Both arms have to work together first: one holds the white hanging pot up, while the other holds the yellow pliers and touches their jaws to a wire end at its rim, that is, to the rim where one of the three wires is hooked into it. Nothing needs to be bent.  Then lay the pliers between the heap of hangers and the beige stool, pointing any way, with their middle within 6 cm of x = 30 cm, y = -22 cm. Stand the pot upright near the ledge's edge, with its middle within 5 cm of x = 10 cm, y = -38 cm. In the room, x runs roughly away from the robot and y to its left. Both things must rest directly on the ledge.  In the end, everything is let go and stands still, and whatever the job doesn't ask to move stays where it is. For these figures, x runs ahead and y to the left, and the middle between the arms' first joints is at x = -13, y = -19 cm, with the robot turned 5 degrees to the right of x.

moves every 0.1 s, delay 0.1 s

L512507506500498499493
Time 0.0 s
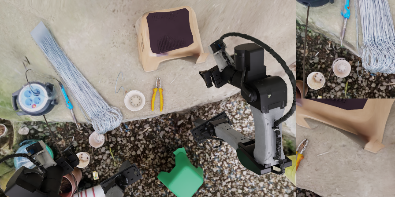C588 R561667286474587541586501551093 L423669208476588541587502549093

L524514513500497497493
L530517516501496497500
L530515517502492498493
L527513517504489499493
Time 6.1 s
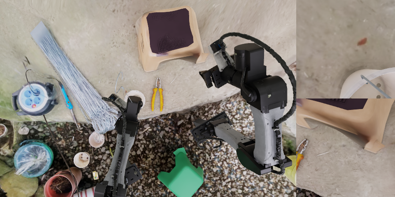C588 R561667286474587541586501551093 L478733253482591538569484570046

L498512496497502498500
L499509495498502498500
L499508495498501498500
L499508494498501499500
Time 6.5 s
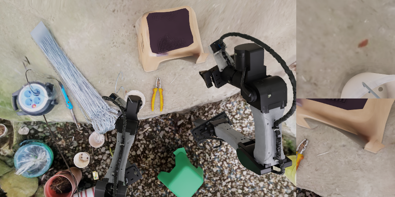C588 R561667286474587541586501551093 L478734254482591538569484570046

L499508493497501499500
L499507494497501499500
L499505496
L499503497
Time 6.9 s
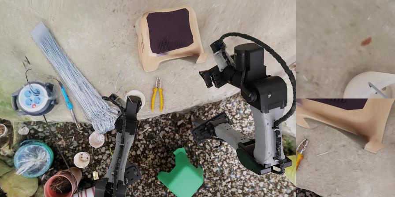C588 R561667286474587541586501551093 L477735253483591537569484570046

L500503498
hold
hold
hold
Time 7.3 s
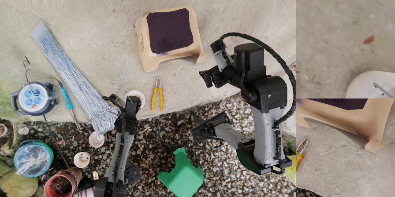C588 R561667286474587541586501551093 L477736252484592536570485570046

hold
L500499500500500500460
L500499500500500500460
L500499500500500500476
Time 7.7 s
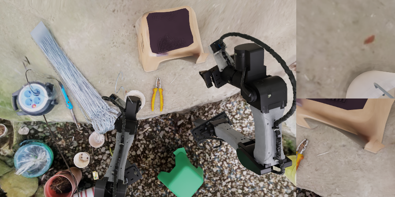C588 R561667286474587541586501551093 L477736252484592536570485570009

L499499500500500500492
L499499500500500500492
L499499499500500500492
R490508493500504500500 L495486500500504500492
R480517486499507500500 L491472501500507500492
R472523480499510500500 L488459501500510501492
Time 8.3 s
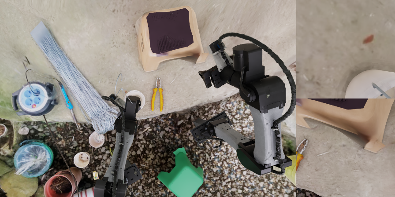C588 R558671284475589539586501551093 L476736251485593534571486569009

R481513487501511501500 L491458503502509500492
R483511490502515501500 L492458507505511499492
R482513490503517501500 L490463507504514499492
R476519484502517500500 L486466507503515499492
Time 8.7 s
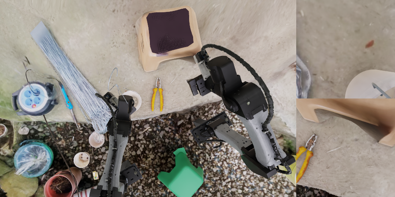C588 R550676279478590539588502547093 L472728252487593534576487564009

R484513490502515501500 L490469508504513499492
R485512492503517501495 L490471509505515498492
R482514491503518501495 L488474509505517498492
R475521485501518500500 L482475510506518498492
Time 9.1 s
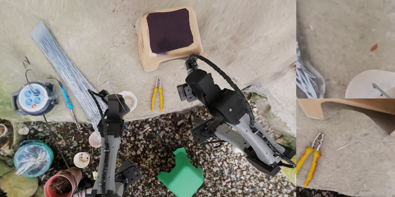C588 R541683272483590540593501537089 L466724252492594534584488553009

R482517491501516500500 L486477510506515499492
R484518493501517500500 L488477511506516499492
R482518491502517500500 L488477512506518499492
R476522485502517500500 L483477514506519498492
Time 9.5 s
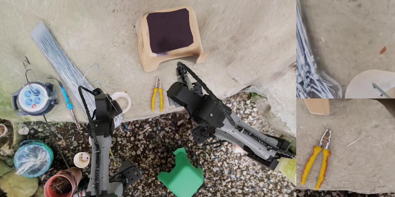C588 R534689267488591541596501527089 L459722253498594535590487542009

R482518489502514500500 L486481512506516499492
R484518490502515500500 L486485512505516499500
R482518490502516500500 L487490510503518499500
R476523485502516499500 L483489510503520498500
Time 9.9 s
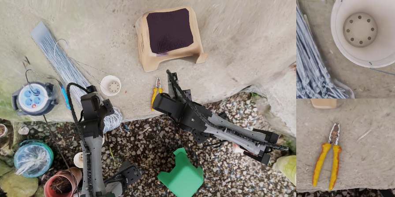C588 R526696261493591540599501516089 L452718255503593537595486529000

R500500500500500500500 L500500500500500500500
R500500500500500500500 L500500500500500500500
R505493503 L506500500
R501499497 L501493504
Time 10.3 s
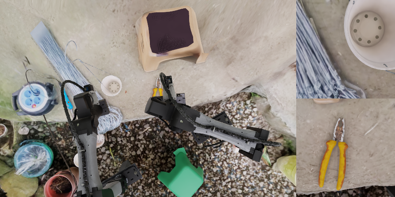C588 R523699260494592540599501513089 L450720254505594535596486525000

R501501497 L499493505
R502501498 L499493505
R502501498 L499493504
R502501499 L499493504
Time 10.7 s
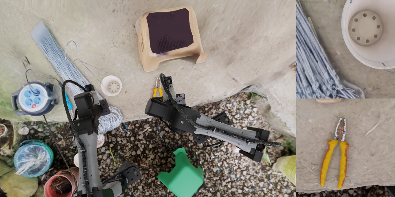C588 R523699259493592540599501514089 L449720254504594535596486526000

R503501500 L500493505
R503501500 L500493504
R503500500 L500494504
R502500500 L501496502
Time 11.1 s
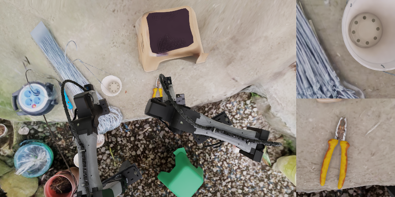C588 R522699259494592540599501514089 L449719255504593536596486525000

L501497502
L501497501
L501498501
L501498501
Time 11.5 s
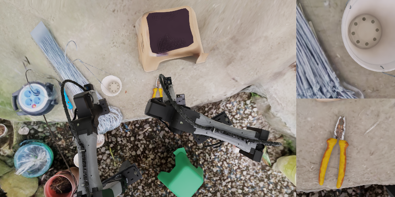C588 R523699259494592539599500514089 L449718255504593536596486525000

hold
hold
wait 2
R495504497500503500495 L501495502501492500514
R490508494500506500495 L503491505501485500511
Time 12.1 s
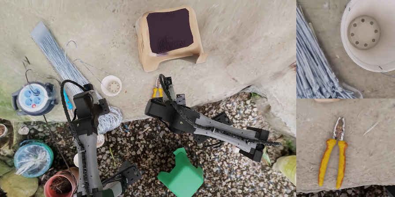C588 R523699259495592540599500513087 L449718255504593537595485527003

R486511492500508500500 L503487508502479501520
R485511492501510500500 L502486510502476501510
R486507493502510502500 L500488508501475501517
R488505495502510502500 L497490506500475502512
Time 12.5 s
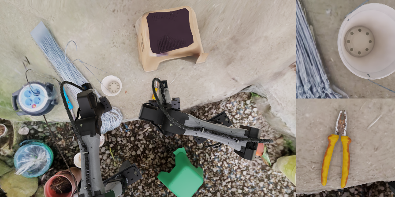C588 R519704256500592540600497508084 L451714258499592540589483541025

R491503496501509502500 L497494503499478502506
R494500499501507502500 L497500499498484502500
R495501498501505501500 L496503497497487502511
R495501498501505501500 L495503497496488502511
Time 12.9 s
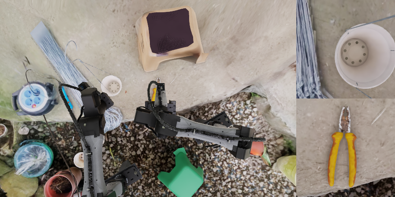C588 R516706254502591541600498500084 L452709261491590542579481558038

R494502497501505500500 L497502499497487502506
R494503497501505500500 L498502500497487502500
R495502498501505500500 L498506499496488502500
R497500499500503500500 L497509497495491502500
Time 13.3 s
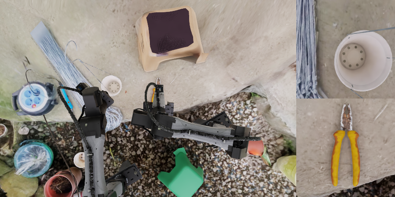C588 R514708253504591541600497496084 L452706262487589543573479565044

R499498500 L496512496494494503500
R500497501 L496514495493497503500
R501497501 L496515496493498503500
R501497501 L497515497494499503500
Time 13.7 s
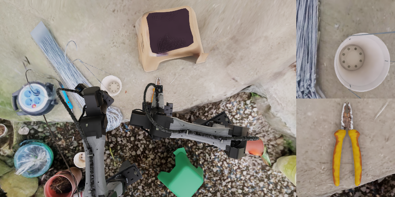C588 R513708253504591541600498495084 L452705262486589543570478568044

R501498501 L497516497494499503500
L498515496494499502500
L498510497496499501500
L499504497
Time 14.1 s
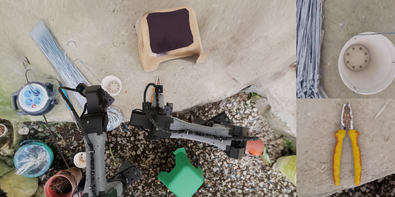C588 R514707253504591541600498495084 L451709262484591538570483570044

hold
hold
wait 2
R500513506502500501500 L499510504
R501527512503500501500 L498520509
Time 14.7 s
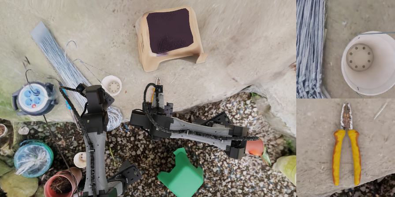C588 R514707253504591541600498495084 L451709261483591538570484570044

R502540517504500501500 L496529513
R500530515504500501500 L497528511
R495528517505499503500 L497526510
R494531519505499504500 L497523512
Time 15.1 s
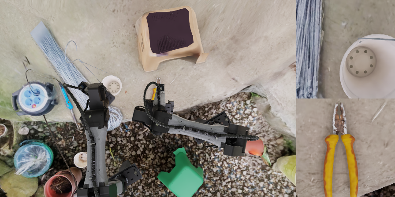C588 R516717256506590543600496493084 L451716264483592536570485570044

R498542522505499502500 L496525513
R498532517504499502500 L496522510
R494530517504498503500 L496524509
R493528517505498504500 L495522509
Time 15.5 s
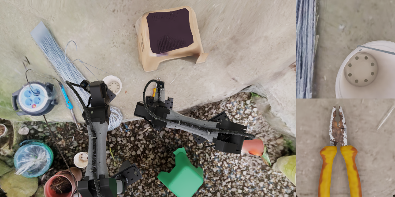C588 R516728261506589546600497493084 L450722267483591537570484570044

R496531519504498503500 L494523510
R498528516504498502500 L494521507
R496522514503498502500 L494520506
R495517513503498502500 L495517506
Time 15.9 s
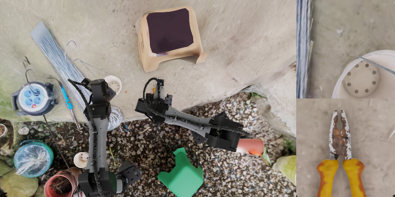C588 R517736265505588548600498493084 L450727269483591537569484570044

R497516512502498502500 L495517506
R500515510 L496516504
R501513508 L496515503
R500513507 L496513503
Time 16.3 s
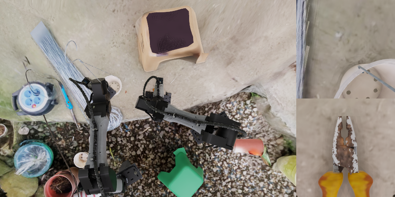C588 R516740268504587548600499493084 L449730271483591538569484570044

R501513506 L496514502
R502513506 L495515502
R503512505 L495513501
R502509504 L496511500
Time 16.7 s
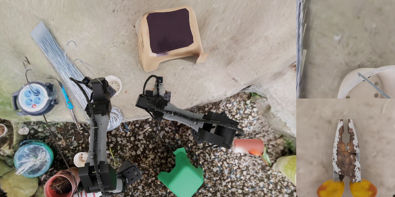C588 R516742270503587549600500493084 L449732272483591538569484570044

R502507502 L497509500
R502506501 L498509499
R503506501 L498508499
R503506500 L500505499
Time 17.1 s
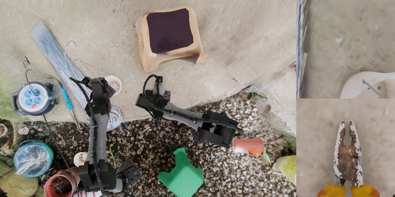C588 R515743270503587549600500494084 L448733272483591538569484570044

R503505500
R501503500
hold
hold
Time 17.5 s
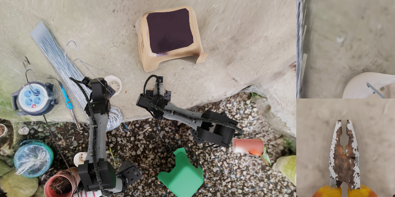C588 R516744270503587549600500495084 L448734272484591538570484570044

hold
hold
hold
L500503497
L500506495
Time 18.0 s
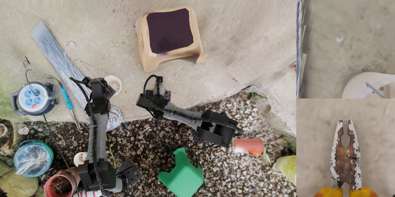C588 R516744270503587549600500495084 L448734272484591538570484570044

R501500500500500499460 L500505496500500501460
R501500500500500499460 L499500500501500501460
R501500500500500500460 L499495504502500501478
R500500500500500500460 L498495502501500501491
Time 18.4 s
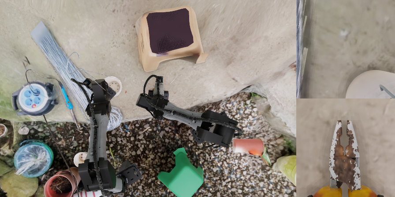C588 R516744270503587549600499495057 L448737270484592537570484570010

R500500500500500500460 L498495502501500501491
R500500500500500500460 L498495502502500501491
R499479499500492500490 L497478501501504501491
R497458499500484500490 L495461500501508501491
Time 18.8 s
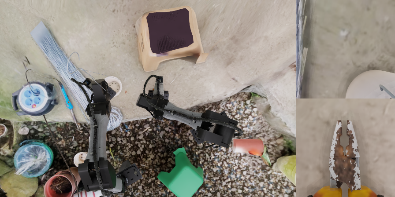C588 R516744270503587549600499496057 L448737270485592537570484569010

R491450495500477500490 L493449498501512501491
R483445492501474503490 L493440498503514500491
R475452489501472504490 L494446495504518500491
R470458486500471503490 L495459492502520499491
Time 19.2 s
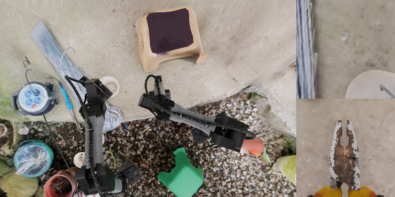C588 R516734269497588548599496514057 L445727270487592537577486562010

R466459484500470504490 L496472490501522499491
R464456483501470505490 L496478491500523499491
R464454483501470507490 L496477492502523499491
R464452482501470507490 L497474493503524499491
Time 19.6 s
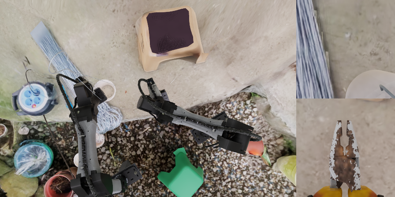C588 R511728265487589543592494540057 L442723266494593537587487548010

R464452482501469508490 L496472494504524499491
R464452481501469508490 L496471494505524498491
R464451480500469508490 L497471494505524498491
R464450479500469508490 L497472493504524498491
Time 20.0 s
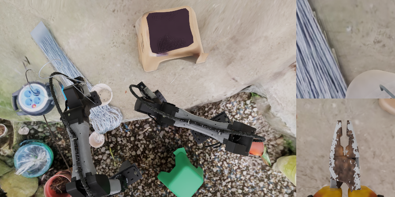C588 R503720260475590535575495565057 L438721263504593536595486526010

R464449478500469509490 L498473493504524498491
R465451477500468508490 L499476492503524498491
R466453477500468508490 L499481491502524498491
R466454476500468508490 L500485490501524497491
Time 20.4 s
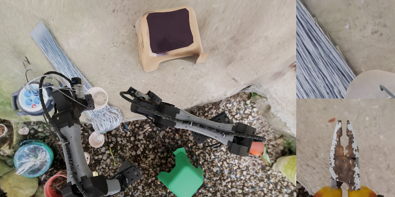C588 R495710256465590526555498584057 L434715260510592537599487506010

R466458476499468507490 L503490493501518496491
R466461476499469506490 L506495495500512496491
R473468479499476506490 L509497497500507496491
R473474484499481506490 L509496500500505496491
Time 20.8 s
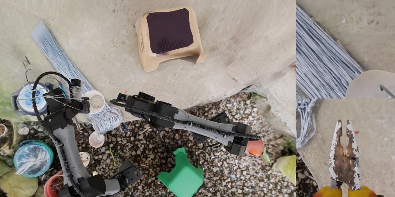C588 R489703253459590517535498594057 L433713258514592535599487493010

R473479487499485506490 L508496502501503496491
R470480490499487507490 L507495502501502496491
R471479491499489508490 L506496502501501496491
R475477491499490509490 L504497502501501497491
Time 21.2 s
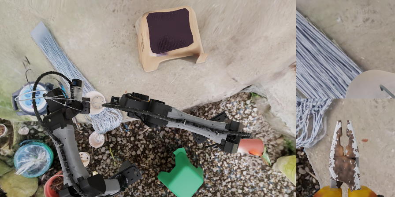C588 R483703252460591511522498597057 L434713258518592535598485490010

R476475491499492509490 L502499501
R477475491499492509490
R477476492498493509490
R477477491498493509490
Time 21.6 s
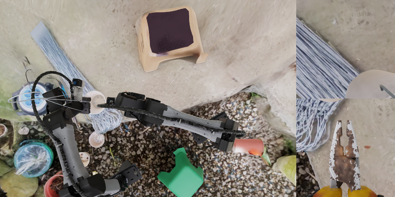C588 R480703252459591509518499598057 L435712259520591535598483489010

R479478491498493509490
R482478492499495509490
R485478492499495509490
R486477492499496509490
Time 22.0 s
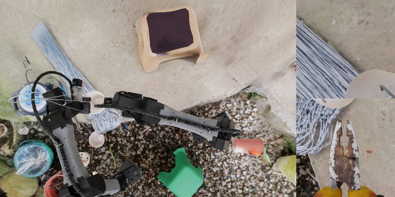C588 R478703252459591507516499599057 L435712259520591535598483489010

R486477492499496509490
R486477492499497509490
R487479493499497509490
R490485494499498507490
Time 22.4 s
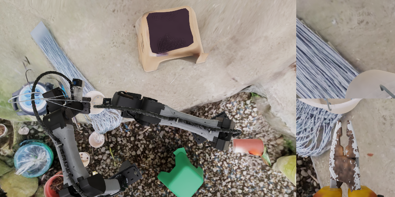C588 R476700250456590506514500599057 L435712259520591535598483489010

R494489497500499505490
R496491499501500504490
R497492501501500503490
R499492501
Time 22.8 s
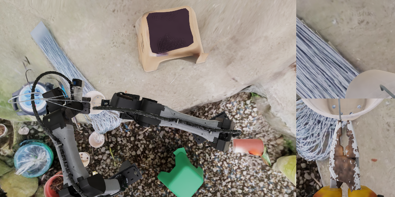C588 R475699249454588504512502599057 L435712259520591535598483489010

R500493501
R501495501
R501496501
R501497501
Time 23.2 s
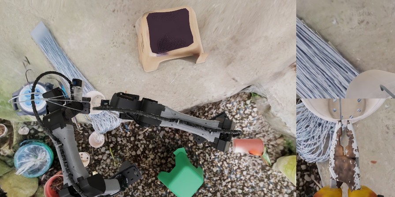C588 R474698249452588505512501599057 L435712259520591535598483489010

hold
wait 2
R497505500
R494508500
R492511500
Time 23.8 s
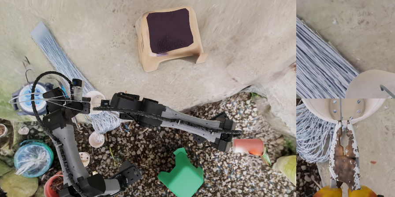C588 R474697250452587505512501599057 L435712259520591535598483489010

R491514500
R492516499
R494519499
R495523499499500497490
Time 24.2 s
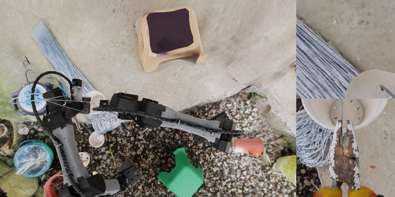C588 R472696250449586505512501599057 L435712259520591535598483489010

R497527500499500496490
R498529500499501495490
R500529499499501494490
R500527499499501495490
